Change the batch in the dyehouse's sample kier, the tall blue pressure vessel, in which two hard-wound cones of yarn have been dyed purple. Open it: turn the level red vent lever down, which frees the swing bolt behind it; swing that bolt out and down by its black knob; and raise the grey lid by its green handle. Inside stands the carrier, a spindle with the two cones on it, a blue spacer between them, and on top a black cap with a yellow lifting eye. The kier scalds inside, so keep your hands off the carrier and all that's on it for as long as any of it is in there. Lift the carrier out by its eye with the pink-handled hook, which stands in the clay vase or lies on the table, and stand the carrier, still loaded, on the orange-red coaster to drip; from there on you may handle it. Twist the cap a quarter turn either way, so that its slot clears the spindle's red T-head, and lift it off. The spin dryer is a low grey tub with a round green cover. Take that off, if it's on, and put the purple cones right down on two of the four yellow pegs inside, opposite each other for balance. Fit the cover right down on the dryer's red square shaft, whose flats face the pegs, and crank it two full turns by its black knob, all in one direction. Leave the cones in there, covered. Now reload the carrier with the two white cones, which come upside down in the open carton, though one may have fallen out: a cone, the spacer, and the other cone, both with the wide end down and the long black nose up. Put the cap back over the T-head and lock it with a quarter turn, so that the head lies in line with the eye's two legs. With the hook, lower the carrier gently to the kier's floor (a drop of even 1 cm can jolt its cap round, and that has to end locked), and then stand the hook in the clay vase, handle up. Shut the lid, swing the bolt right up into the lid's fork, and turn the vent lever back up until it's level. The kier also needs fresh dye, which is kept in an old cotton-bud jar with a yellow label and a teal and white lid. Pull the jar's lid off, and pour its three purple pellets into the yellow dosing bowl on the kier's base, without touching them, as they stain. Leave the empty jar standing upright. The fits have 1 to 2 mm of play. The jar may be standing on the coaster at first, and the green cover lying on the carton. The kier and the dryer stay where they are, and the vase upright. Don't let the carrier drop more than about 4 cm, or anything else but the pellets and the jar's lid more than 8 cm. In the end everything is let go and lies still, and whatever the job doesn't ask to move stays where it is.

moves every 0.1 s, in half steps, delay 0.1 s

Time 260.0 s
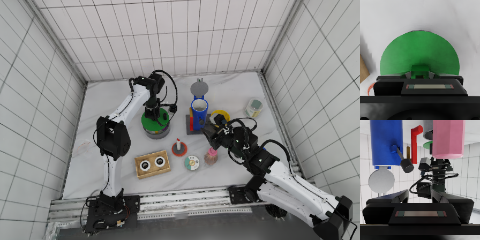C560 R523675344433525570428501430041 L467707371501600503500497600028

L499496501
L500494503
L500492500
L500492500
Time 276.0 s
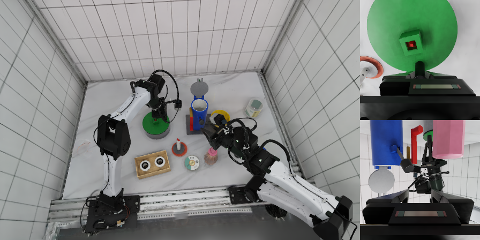C560 R523675344433525570428501430041 L480711375528596504492498600018

L496506513
L494506511
L494506511
L496506510
L497504506
hold
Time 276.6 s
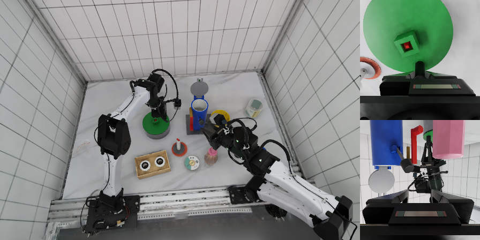C560 R523675344433525570428501430041 L479711376529596505492497600018

L501504496
L501504496
L501504496
L501504496
L501504496
L501504496
L501504496
L500504497
L500504497
L500504497
L500504497
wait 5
L500504497499500501523
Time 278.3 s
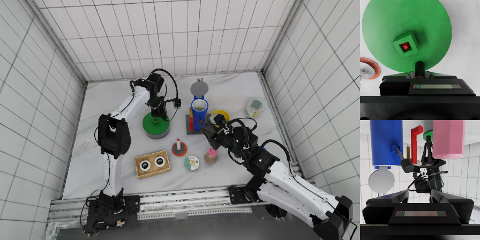C560 R523675344433525570428501430041 L479711377529596505492497600018

L500502497499500501523
L500500500499500501514
L499492501
L499488504
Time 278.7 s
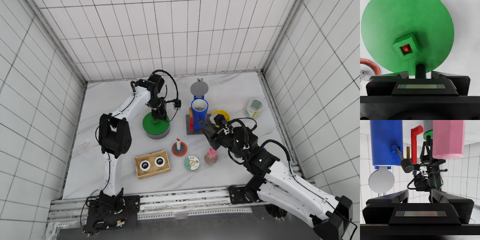C560 R523675344433525570428501430041 L479713376528596503492499600040

L501488504
L500480500501498501500
L496472496499498501500
L500440486503490500500
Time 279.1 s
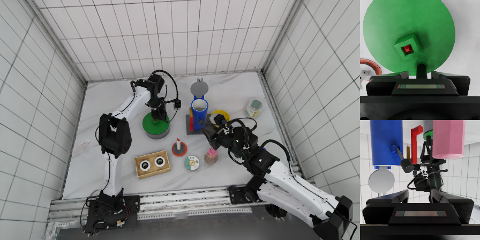C560 R523675344433525570428501430041 L479712376528596503492500600040

L505414476506482500500
L502410442507464502500
L498408412513450502500
L489426382510438504500
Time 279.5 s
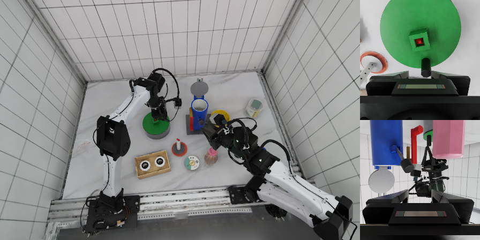C560 R523675344433525570428501430041 L480706370527596503484501599040

L485448381510432504500
L485480389510428504524
L483506391508426503524
L484526395507426502513
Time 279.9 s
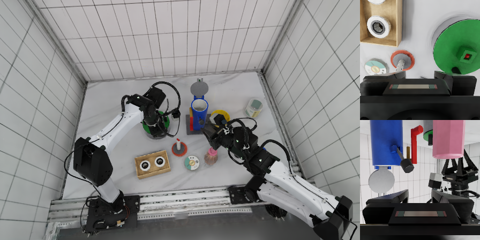C560 R523675344433525570428501430041 L478699345521597509459501591057

L489536402508426500500
L493552415508432500500
L495564424507440499500
L493558459506454500500
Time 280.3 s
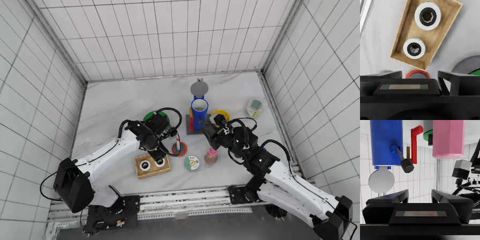C560 R523675344433525570428501430041 L476708323514598511436501577064

L490546490507468502500
L497522517510478499500
L498510521510486499500
L500504520508490500500
